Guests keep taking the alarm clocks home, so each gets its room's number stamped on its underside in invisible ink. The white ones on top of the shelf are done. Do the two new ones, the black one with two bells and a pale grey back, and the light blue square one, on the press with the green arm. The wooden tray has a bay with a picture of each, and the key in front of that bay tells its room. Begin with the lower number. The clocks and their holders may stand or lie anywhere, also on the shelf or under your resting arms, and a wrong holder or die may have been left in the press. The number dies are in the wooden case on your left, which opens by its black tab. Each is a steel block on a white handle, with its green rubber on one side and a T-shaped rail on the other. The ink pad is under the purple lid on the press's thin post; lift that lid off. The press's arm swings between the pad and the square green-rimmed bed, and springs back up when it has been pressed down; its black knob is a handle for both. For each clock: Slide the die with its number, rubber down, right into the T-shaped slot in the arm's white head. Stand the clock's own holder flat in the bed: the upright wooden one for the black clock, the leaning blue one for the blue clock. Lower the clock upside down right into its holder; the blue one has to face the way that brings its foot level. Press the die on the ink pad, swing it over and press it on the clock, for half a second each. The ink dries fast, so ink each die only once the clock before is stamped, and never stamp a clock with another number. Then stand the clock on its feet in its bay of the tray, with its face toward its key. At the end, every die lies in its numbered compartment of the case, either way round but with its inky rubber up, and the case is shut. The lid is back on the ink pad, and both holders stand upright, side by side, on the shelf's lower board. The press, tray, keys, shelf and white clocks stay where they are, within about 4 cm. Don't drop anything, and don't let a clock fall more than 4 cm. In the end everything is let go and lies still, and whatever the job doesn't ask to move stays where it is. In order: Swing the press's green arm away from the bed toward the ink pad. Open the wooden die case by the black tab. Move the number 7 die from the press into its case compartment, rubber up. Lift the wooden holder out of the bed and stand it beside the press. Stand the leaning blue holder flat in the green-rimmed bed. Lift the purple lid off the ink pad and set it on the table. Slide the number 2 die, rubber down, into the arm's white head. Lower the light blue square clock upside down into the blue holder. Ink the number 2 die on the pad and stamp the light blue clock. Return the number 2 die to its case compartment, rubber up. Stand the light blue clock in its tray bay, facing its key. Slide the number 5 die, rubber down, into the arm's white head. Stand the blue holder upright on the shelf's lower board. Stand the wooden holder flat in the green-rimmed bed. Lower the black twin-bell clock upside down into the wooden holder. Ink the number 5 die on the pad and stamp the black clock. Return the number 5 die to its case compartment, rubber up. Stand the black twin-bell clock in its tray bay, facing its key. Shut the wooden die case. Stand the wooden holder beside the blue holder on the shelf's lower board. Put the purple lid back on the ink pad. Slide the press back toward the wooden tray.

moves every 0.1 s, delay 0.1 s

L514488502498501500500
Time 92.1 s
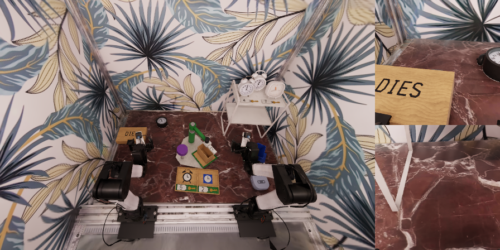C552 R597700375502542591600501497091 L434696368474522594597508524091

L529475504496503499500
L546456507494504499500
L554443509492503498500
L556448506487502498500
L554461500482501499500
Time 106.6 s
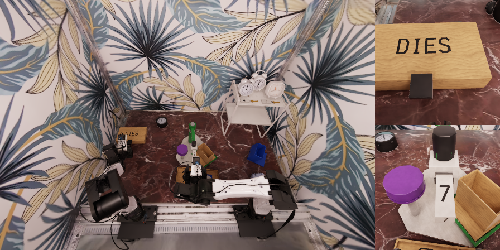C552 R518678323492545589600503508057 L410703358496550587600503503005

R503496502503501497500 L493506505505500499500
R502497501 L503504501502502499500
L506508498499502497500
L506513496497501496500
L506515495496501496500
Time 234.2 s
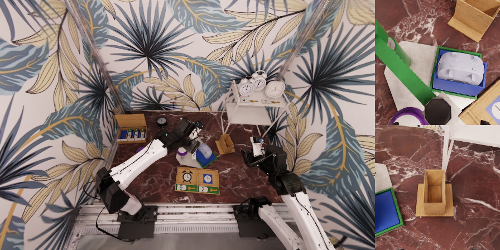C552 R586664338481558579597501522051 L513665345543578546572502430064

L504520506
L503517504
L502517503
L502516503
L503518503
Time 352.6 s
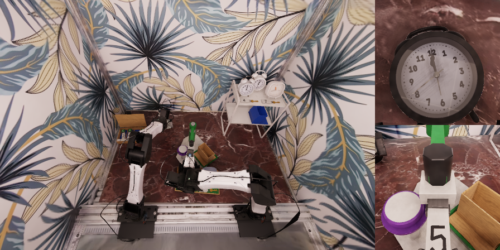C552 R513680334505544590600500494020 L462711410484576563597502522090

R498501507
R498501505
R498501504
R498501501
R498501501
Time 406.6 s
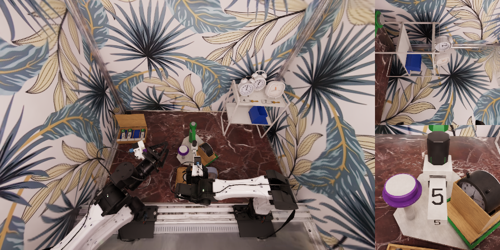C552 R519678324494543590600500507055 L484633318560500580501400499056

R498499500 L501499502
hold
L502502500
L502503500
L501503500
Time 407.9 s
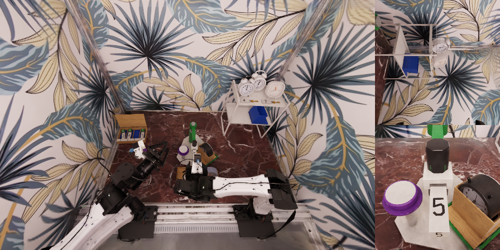C552 R519678329495543590600502504055 L484632318560499580500400498056

R499505512499497498500
R499505510499497498500
R500504509499497499500
R501504505499497499500
R501505504499497499500
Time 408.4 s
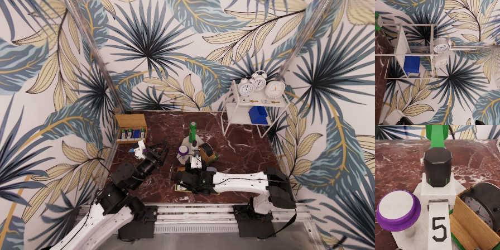C552 R519679334495543590600501505055 L484633318560500580501400499056

R501504504
R501505506
R501504505
R501503502
R501503499
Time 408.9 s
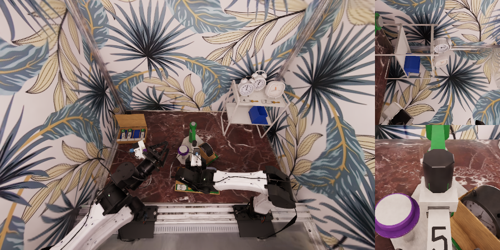C552 R519680336495543590600502505055 L484633318560500580501400499056

R502503498
R502503498
R502503498499499499484
R502502498499499499484
R501500499500499500491
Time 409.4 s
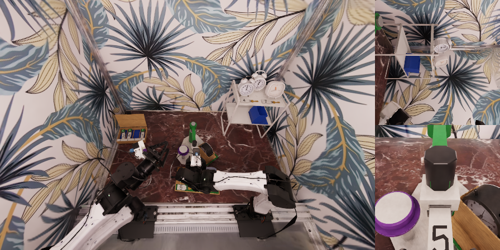C552 R519681336494544590600501506040 L484633318560500580501400499056

hold
R501498500
R499498500
R500499500500500501483
R500500500500500500483
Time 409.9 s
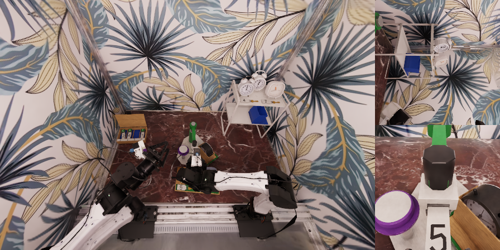C552 R519681336493544590600501507032 L484633318560500580501400499056

R500500500500500500490
hold
hold
hold
R500500500500500500485
R500500500500500500485
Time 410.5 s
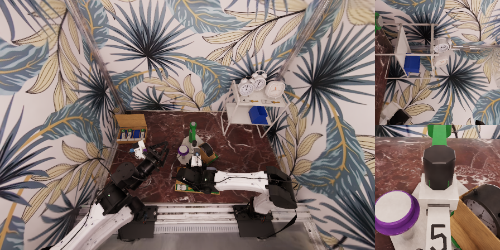C552 R519681336493544590600501507020 L484633318560500580501400499056

R500500500500500500489
R500500500500500500489
R500500500500500500489
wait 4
R500501495 L516507507
R499502491 L531515514
R500502486 L550526525
R501502483 L557536535500497501500
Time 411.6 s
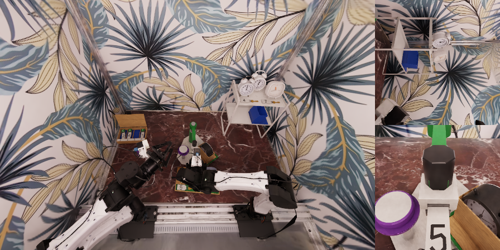C552 R519681335493544590600502507020 L496638322564503577503400501056

R502502480 L546525539502494499500
R502502480 L532506537505494496500
R502501479 L513489524507495493500
R501501480 L501480511508496492500
R501499486 L496480505507496494500
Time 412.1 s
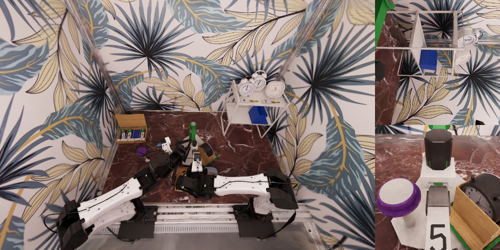C552 R520682327493545589600500508020 L509646332563505578505400502056

R499497493 L495487504505497496500
R502483490500501506490 L495492504503497498500
R505470483500500511490 L496494503502497498500
R512456484499498524490 L496496503501497499500
R518445490498498534490 L497498502
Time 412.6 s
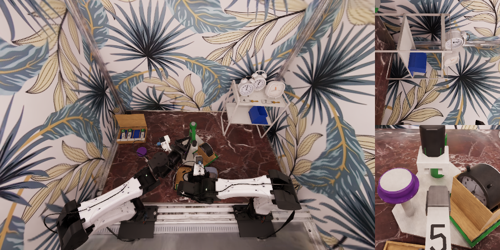C552 R521678323488546588599508509020 L509644332561501579502400499056

R522447499497498540490
R517453503496497541490
R507461507495496541490
R499463510495495541490
R490464514495494543490
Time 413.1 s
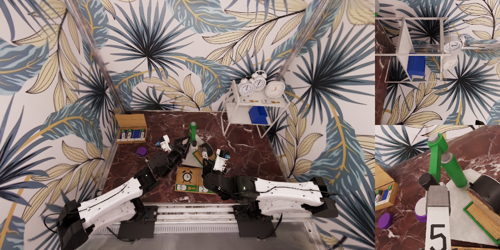C552 R532660324464538585581558509020 L508643333560500580502400499056

R484464516495493544490
R477465520496492546490
R471465523496491548490
R466465526497490550490
R462462528497489552490
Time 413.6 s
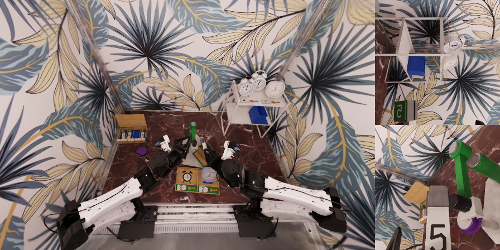C552 R529655334447523582544589504020 L508643333560500580502400499056

R462463525499489548490
R465462520500490543490
R475464509502492533490
R484466503503494523490
R491471499504496516490
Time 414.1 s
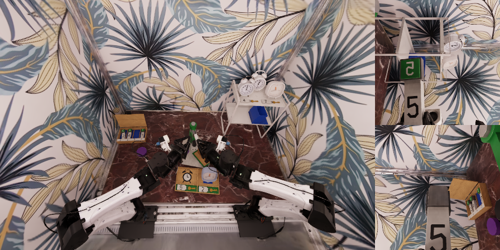C552 R519651342437504577507600500020 L508643333560500580502400499056

R494477500504497511490
R495481500504498509490
R496484500503498507490
R496487501503498506490
R497490501502499504490
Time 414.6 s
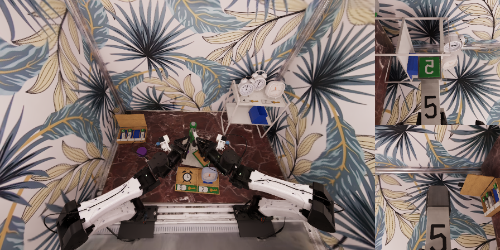C552 R518647342435498576500600502020 L508643333560500580502400499056

R498493500
R499495500
R500496500
R500497500
R500498500
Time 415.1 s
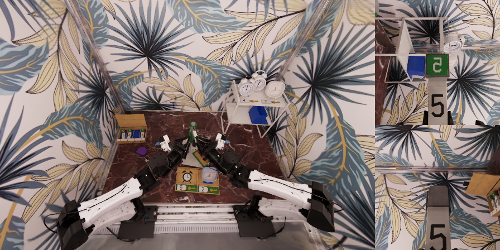C552 R517646342435496576498600503020 L508643333560500580502400499056

R500498500
R500498500
R500498500
hold
hold
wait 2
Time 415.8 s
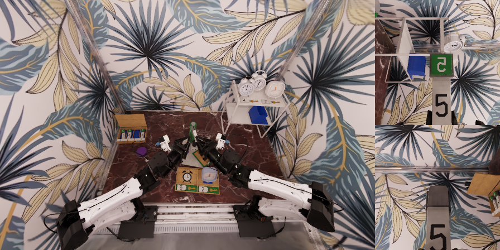C552 R517645342435495576497600504020 L508643333560500580502400499056

hold
L505499508501501499500
L510499515
L512498519501501498500
L513498517502502497500
L512495512502502496500
L510493510503502496500
L509492509502502496500
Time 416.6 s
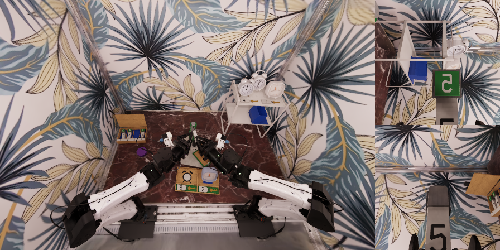C552 R517646342435496576498600503020 L512645339559501581502400499056

L508493508502502496500
L508495508501502497500
L509497508501502497500
L508498508
L506499505
